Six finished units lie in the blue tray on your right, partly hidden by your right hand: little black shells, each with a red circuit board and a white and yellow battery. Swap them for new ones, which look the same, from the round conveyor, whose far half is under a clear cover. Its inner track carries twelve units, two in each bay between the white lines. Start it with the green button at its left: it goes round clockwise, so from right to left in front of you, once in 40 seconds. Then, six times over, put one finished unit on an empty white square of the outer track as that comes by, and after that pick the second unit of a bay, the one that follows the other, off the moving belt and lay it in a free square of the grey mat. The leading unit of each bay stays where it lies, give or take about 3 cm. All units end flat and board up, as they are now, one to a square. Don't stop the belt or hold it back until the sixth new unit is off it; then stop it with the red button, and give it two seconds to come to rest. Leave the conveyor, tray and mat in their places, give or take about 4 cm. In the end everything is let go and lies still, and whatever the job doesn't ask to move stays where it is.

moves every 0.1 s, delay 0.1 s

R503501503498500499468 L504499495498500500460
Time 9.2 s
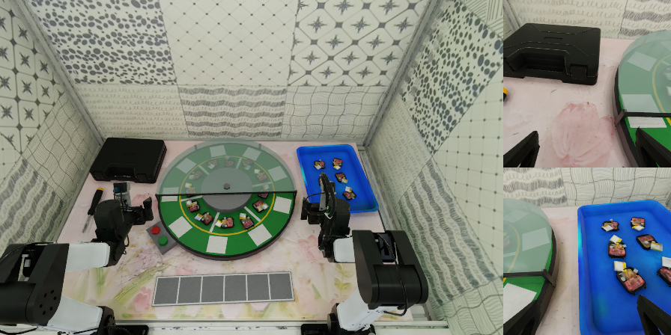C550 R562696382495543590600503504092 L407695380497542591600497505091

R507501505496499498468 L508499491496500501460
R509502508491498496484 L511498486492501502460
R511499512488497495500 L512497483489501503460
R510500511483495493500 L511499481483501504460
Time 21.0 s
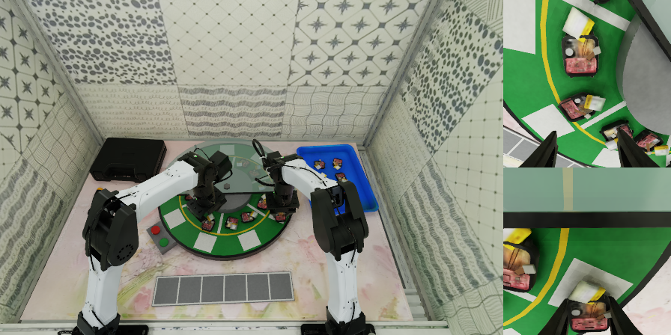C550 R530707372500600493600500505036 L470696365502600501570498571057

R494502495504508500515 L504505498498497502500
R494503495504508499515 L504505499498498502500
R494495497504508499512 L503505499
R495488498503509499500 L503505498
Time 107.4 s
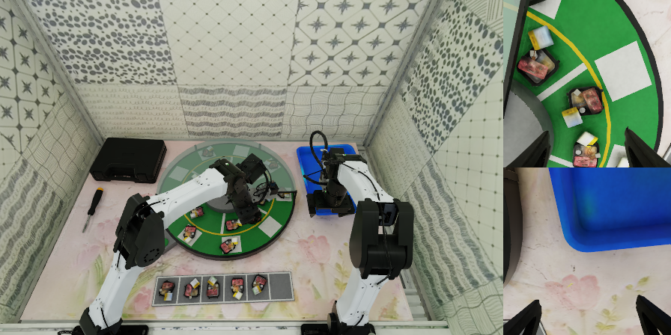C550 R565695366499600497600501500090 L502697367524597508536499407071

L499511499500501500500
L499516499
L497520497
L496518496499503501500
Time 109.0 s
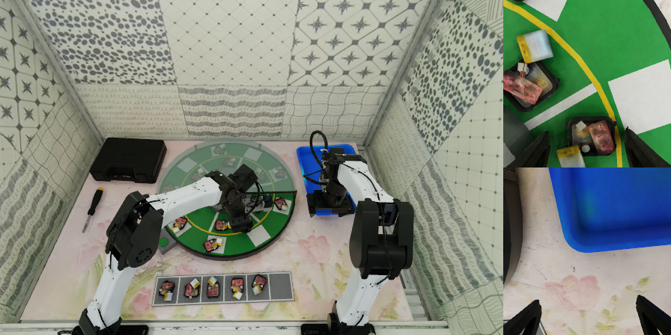C550 R565695366499600497600501500090 L498707365528596505519499402071

L483506491498508503460
L482506491498508503475
L481505491498508504477
L480495491498508504477
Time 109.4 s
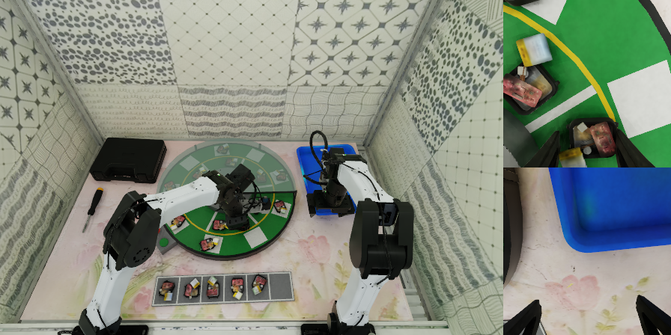C550 R565695366499600497600501500090 L497707364529596503512499401052

L480485491498507504477
L481473491499506504490
L484459493499504502490
L489447495500503501490
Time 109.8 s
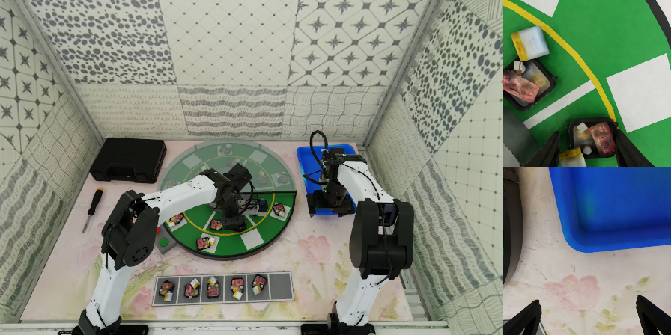C550 R565695366499600497600501500090 L493707363526596499505498400052

L493440497
L492453495
L490471491
L489484490
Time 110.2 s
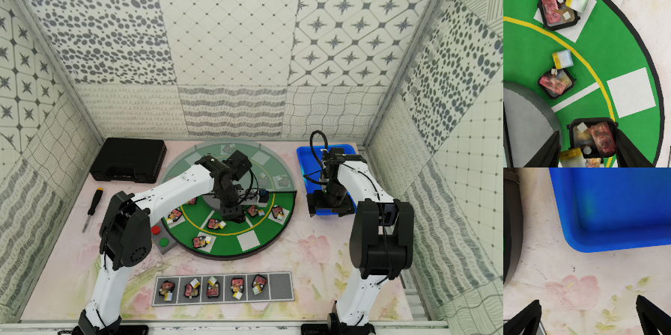C550 R565695366499600497600501500090 L493694364527596500503499400052

L491488492
L493487495
L494487496
L495488497
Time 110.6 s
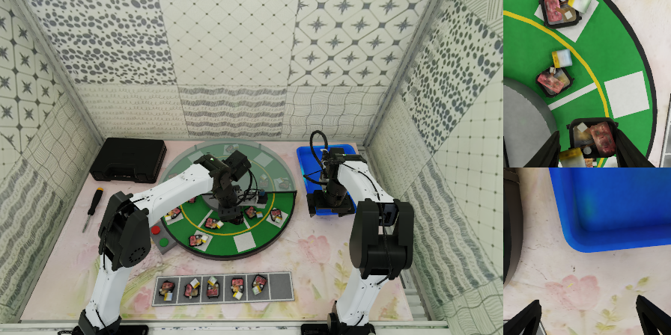C550 R565695366499600497600501500090 L492694362525597498503497400052

L497490498
L498496498
L498502498
L499505499
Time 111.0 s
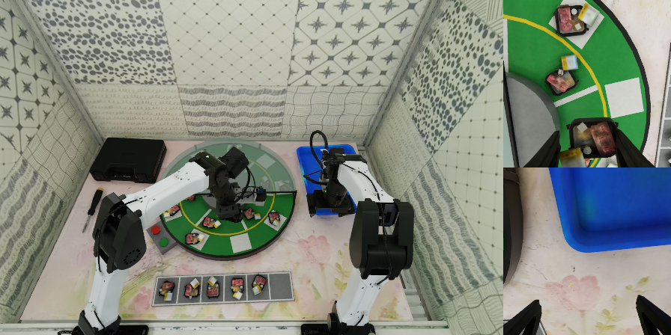C550 R565695366499600497600501500090 L491689362526596500503499400052

L499505499
L499505499
L499504500
L500503500
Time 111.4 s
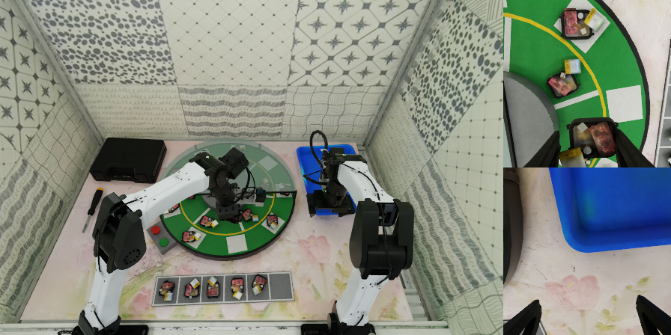C550 R565695366499600497600501500090 L491690362526597499503498400052

hold
L501501501
hold
hold
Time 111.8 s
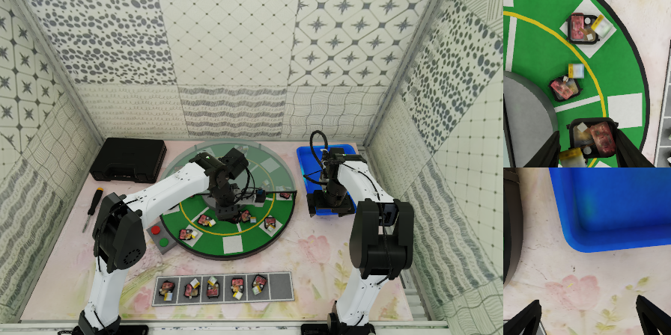C550 R565695366499600497600501500090 L490690361525597499503498400052

hold
hold
hold
hold
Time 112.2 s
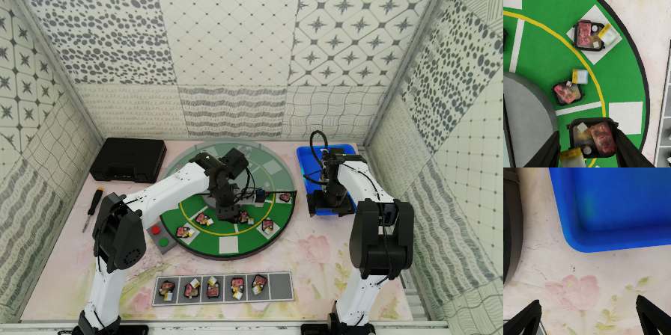C550 R565695366499600497600501500090 L490690361525597499503498400052

hold
hold
hold
hold
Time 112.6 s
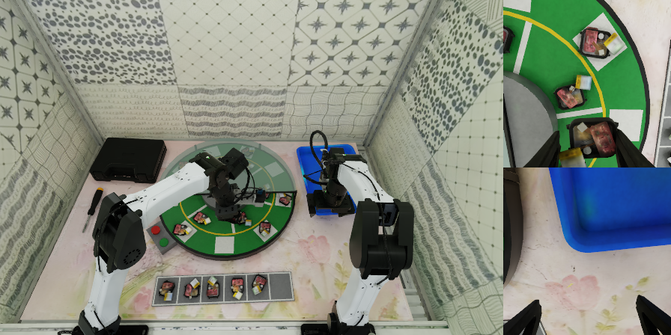C550 R565695366499600497600501500090 L490690361525597499503498400052

hold
hold
L505502495
L509502490
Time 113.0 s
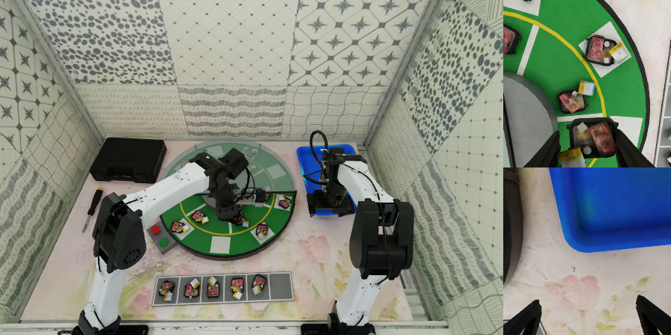C550 R565695366499600497600501500090 L490690361525597499503498400052

L516504480
L520506471
L524508463
L525504463
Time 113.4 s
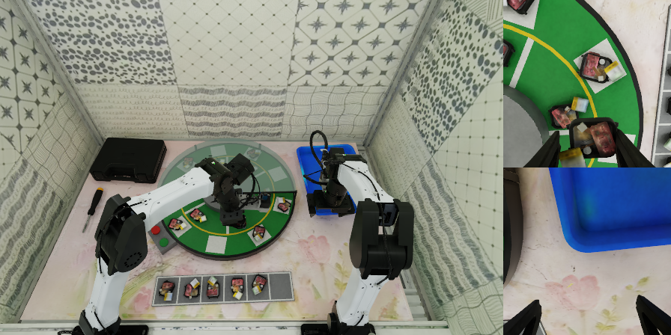C550 R565695366499600497600501500090 L495693356525597497501497400052

L525501466502497499490
L524498467503496498490
L524498467503496498490
L524497468503496497490
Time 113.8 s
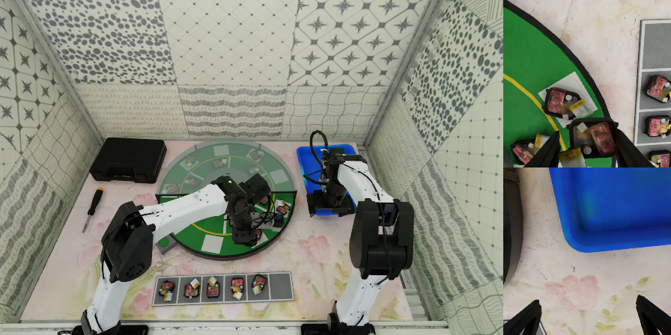C550 R565695366499600497600501500090 L503698344523597496499496400052

L525498469503495497490
L524500469503495497490
L524502468503495498490
L524505468502496498490
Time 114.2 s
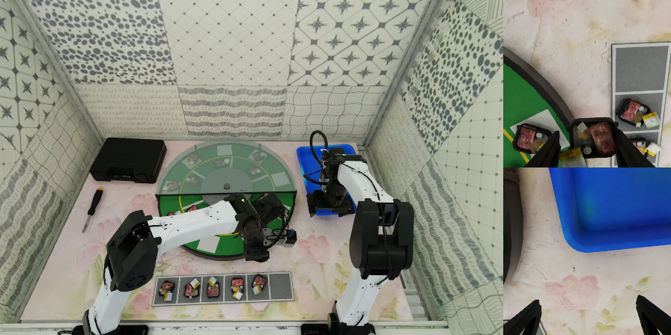C550 R565695366499600497600501500090 L511700333524597497499497400052

L524508468502496499490
L523513468501496500490
L521519470501495501490
L520522471501495501490
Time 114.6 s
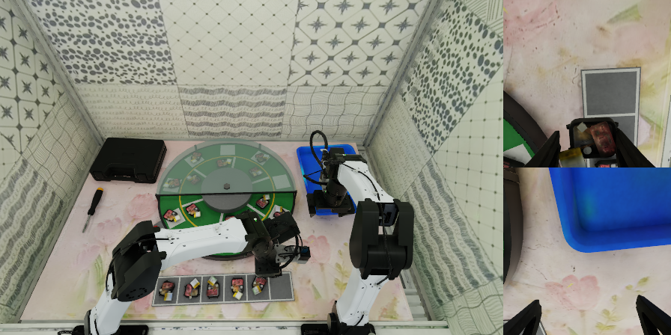C550 R565695366499600497600501500090 L519701322526597498499498400052

L516523480501495500490
L512525487501496500490
L506524495501496500490
L501524498501496501490
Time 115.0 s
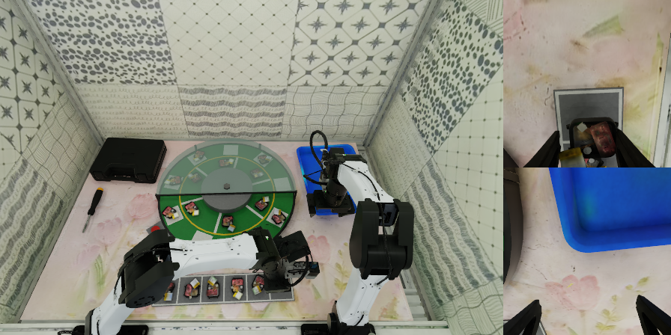C550 R565695366499600497600501500090 L525707316526596498500498400052

L499520498501497501490
L500516498
L500514498
L499514498
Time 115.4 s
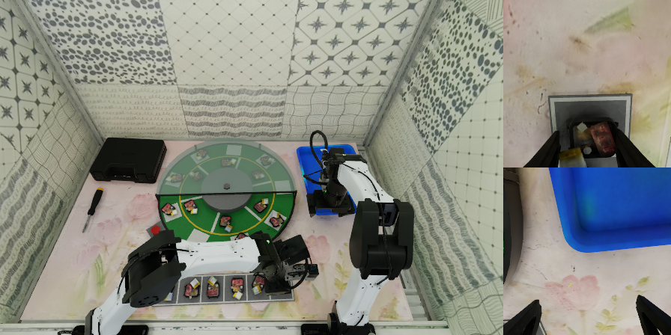C550 R565695366499600497600501500090 L525712316526596498501498400052

L497514497501498501515
L497513497501498502515
L499503498501498502512
L503493499
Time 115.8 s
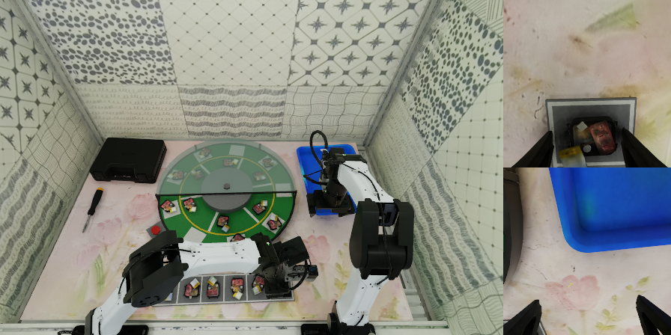C550 R565695366499600497600501500090 L525714316527596499501498400065

L503481500
L501471500
L489474502500497502500
L477478504500496503500
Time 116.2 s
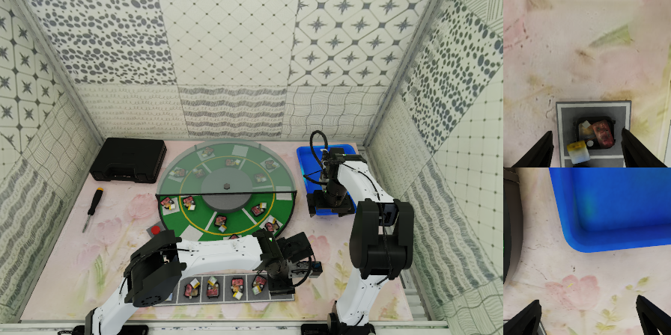C550 R565695366499600497600501500090 L527709317528596499502499400065

L464480508499494503500
L458478513499493502500
L455478517499490501460
L457480516498489501460
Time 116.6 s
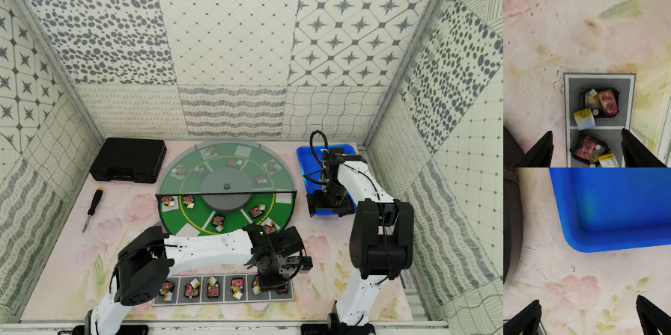C550 R565695366499600497600501500090 L518706319524597499506497400055

L457483512497488502460
L458484511497487502475
L456485510496485503487
L455485510496483503500
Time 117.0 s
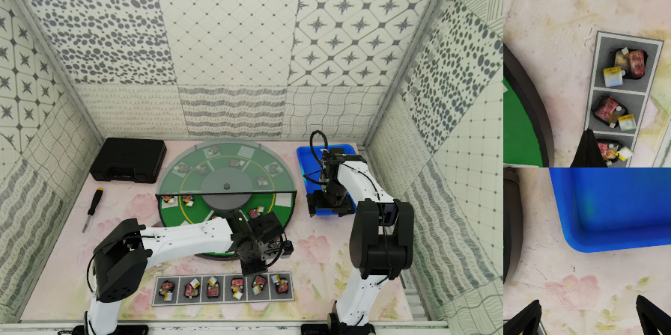C550 R565695366499600497600501500090 L507702325522598499516496401000

L455487510495480504500
L454489510495479504500
L454491510495476505500
L453493509495475505500
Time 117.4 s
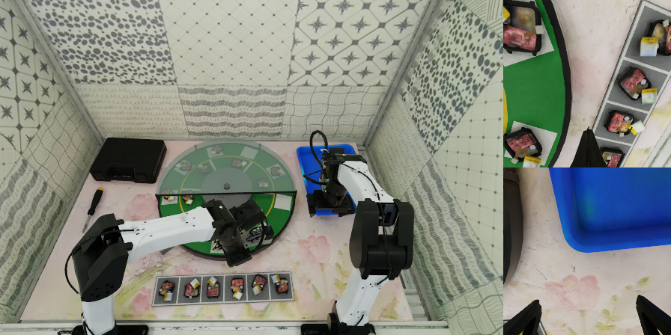C550 R565695366499600497600501500090 L493699331518598500536493407000

L454493509495474506500
L453494509495473506500
L452494509496472507500
L451494509496472507500
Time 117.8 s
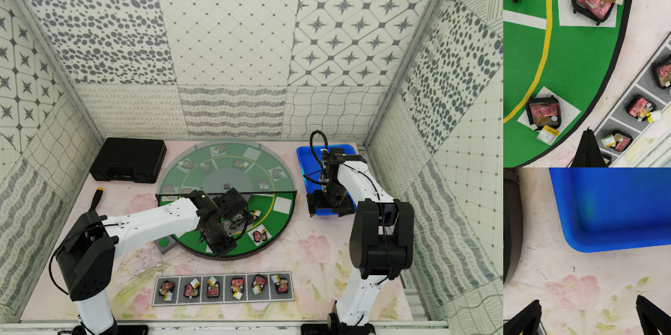C550 R565695366499600497600501500090 L483699336515599499556491418000

L451494509497473507500
L451494509497474507500
L450495508498476508500
L451495508498478508500
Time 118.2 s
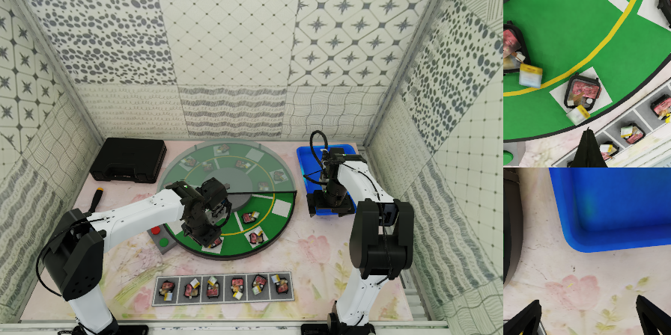C550 R565695366499600497600501500090 L468698343511599498578490438000

L451495507499480507500
L451495507499481507500
L451495507499484506500
L452496507500485506500
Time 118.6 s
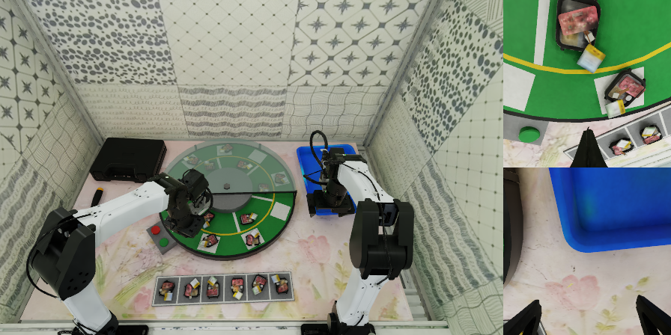C550 R565695366499600497600501500090 L455697348507600498589493456000

L452497507500488506500
L452497506499490506500
L456496506499494505500
L461496503500497504500
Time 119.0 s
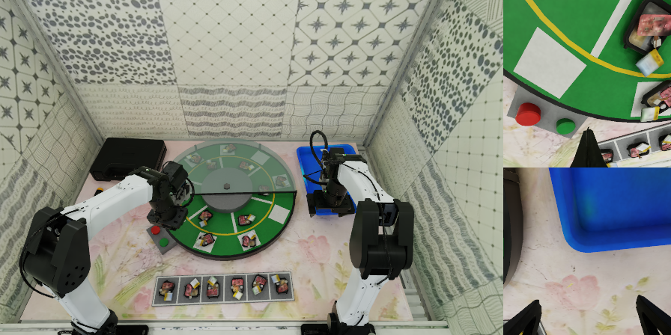C550 R565695366499600497600501500090 L442697354504600499595495470000

L468496501500499504500
L479496498500500504500
L482496497500501503500
L483496497500501503500
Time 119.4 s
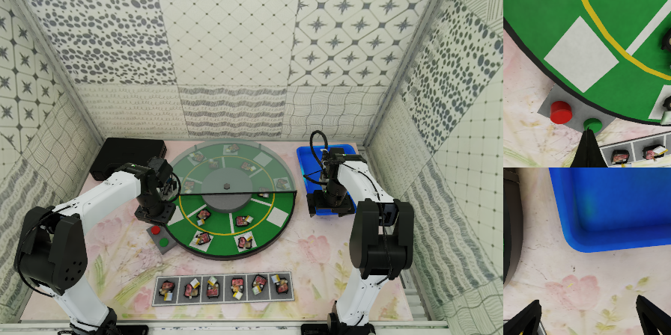C550 R565695366499600497600501500090 L433697357503600499596497474000

L482496497
L484496497
L486497497499501503500
L487497497499501503500
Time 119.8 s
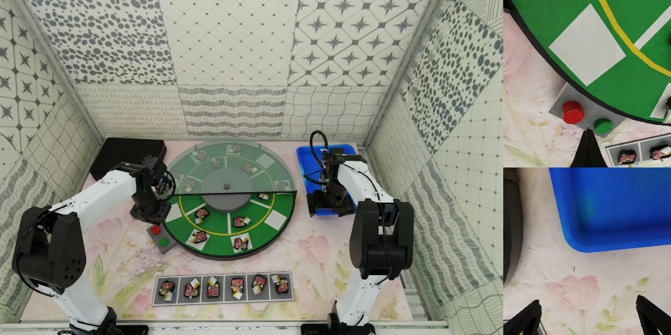C550 R565695366499600497600501500090 L430697358503600499596497474000

L487497498
L487497498
L490496497
L493497497
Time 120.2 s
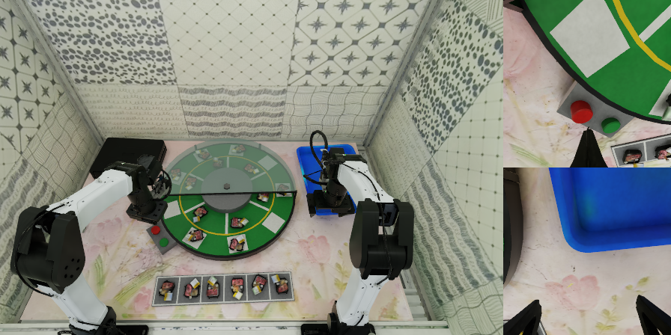C550 R565695366499600497600501500090 L427697359503600499596497474000

L495497496
L495497496
L495497496
L495497496
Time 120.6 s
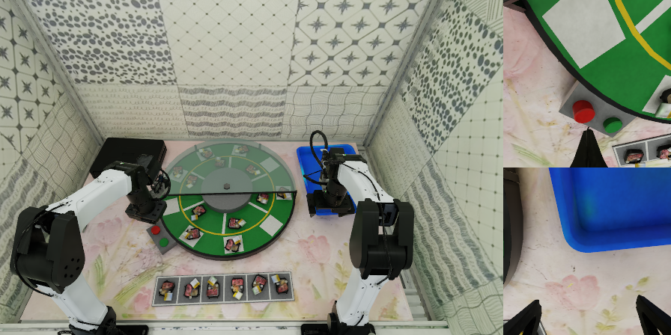C550 R565695366499600497600501500090 L426697359503600499596497473000

L496497497
L497497498
L498497499
L499497500
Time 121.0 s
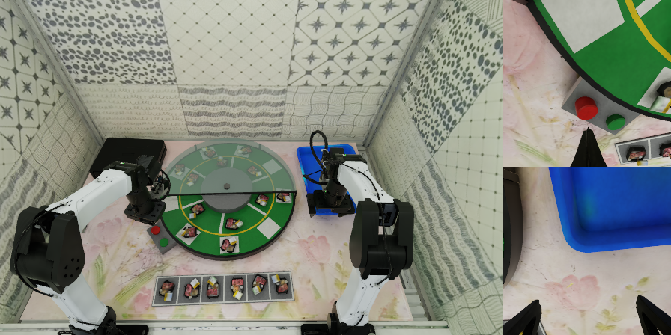C550 R565695366499600497600501500090 L425697358501600497596499473000

L500498500
L500497501
L501498501
L501498501
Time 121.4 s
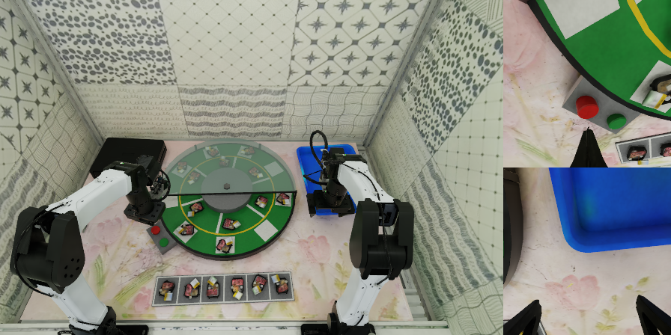C550 R565695366499600497600501500090 L425697358500600497596499473000

hold
hold
hold
hold
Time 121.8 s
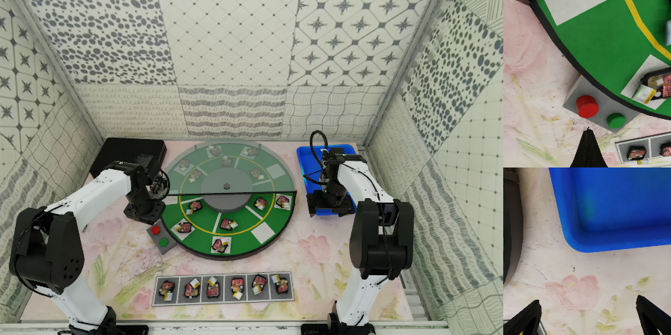C550 R565695366499600497600501500090 L425697358500600498596499473000

L500506501
L500512501
L500518501
L499524500
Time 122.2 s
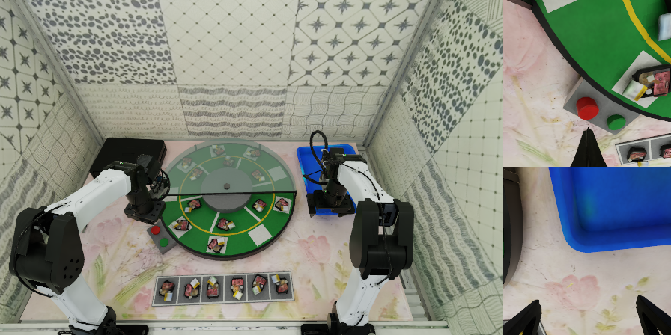C550 R565695366499600497600501500090 L425697358501600499596499473000

L499526498
L499525499
L499525498
L498525498
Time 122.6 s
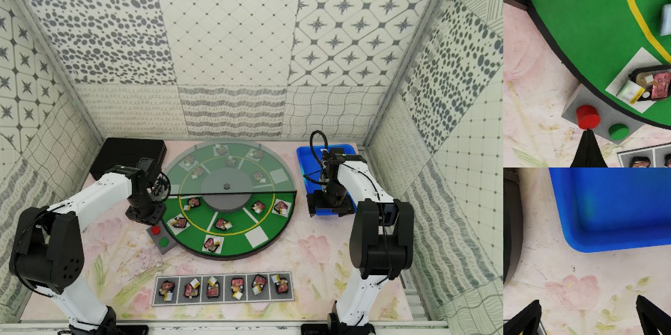C550 R565695366499600497600501500090 L425700359501600501596499473000

L498526497497500500500
L497525497497500500500
L498524497496500500500
L498524497496500500500
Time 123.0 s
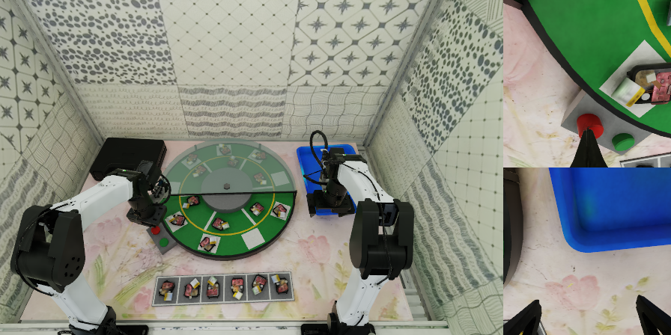C550 R565695366499600497600501500090 L425703359501600502596499474000

L499524496496501500500
L499523495496501500500
L499523494496501501500
L499522493495500501500
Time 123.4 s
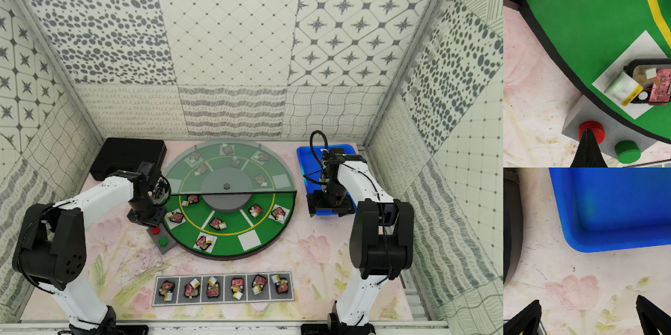C550 R565695366499600497600501500090 L424705360501600502596499474000

L500513492495500501500
L501503490495500500500
L502492490495500500500
L503482491496500500500
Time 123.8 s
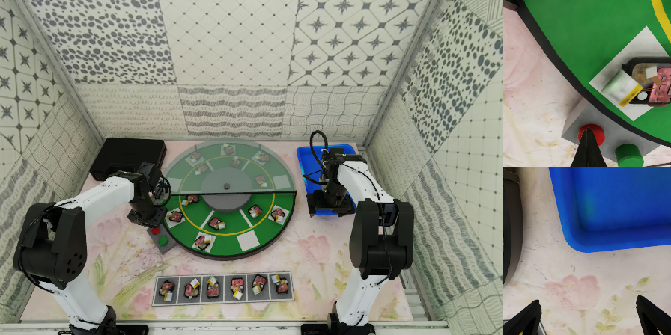C550 R565695366499600497600501500090 L424706360501600502596500473000

L503474494497500500540
L502472495498500500540
L501470493497500500540
L501470491496500500540
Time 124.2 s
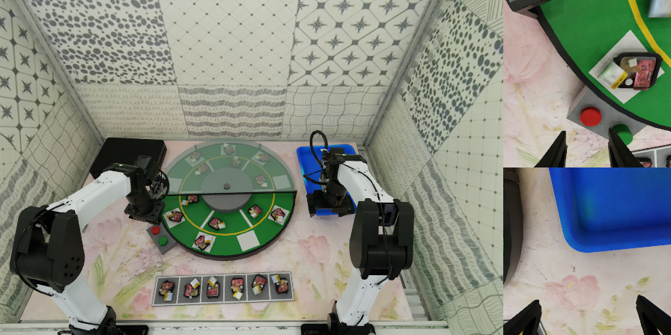C550 R565695366499600497600501500090 L424698360501600502596500473043

L501472491496500500540
L501474491496500500525
L501484490496500500509
L501494490496500500500
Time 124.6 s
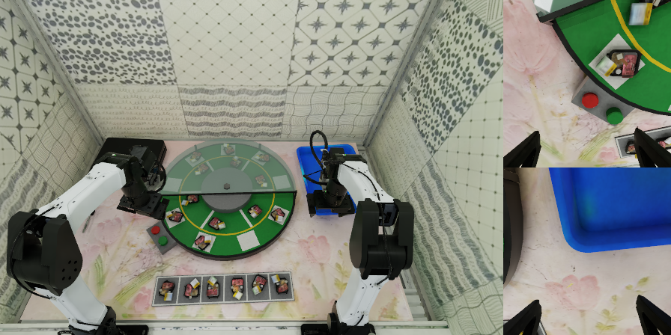C550 R565695366499600497600501500090 L424688361501600502596500473090

L501500491496500500500
L502502494497500500500
L502502496
L502502497
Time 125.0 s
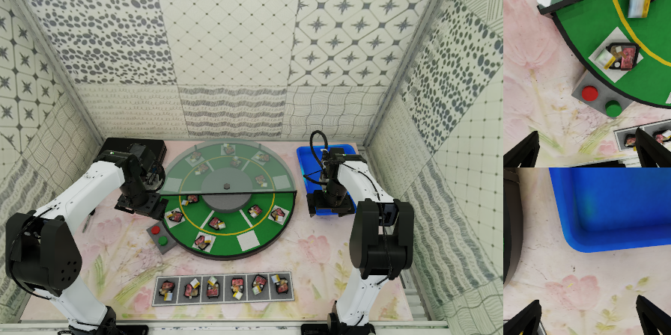C550 R565695366499600497600501500090 L424687359500600500596500473091

L502502498
L502502498
L502502499
L501502499
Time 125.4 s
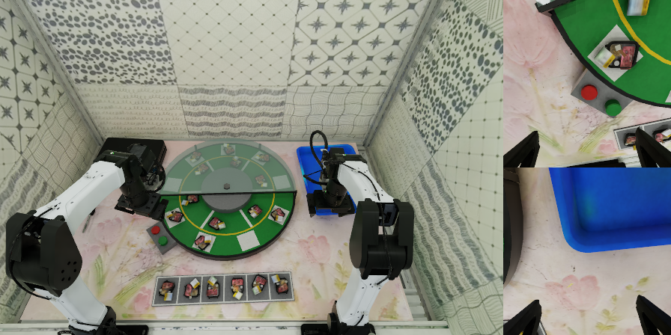C550 R565695366499600497600501500090 L424687359500600499596500473091

hold
hold
hold
hold
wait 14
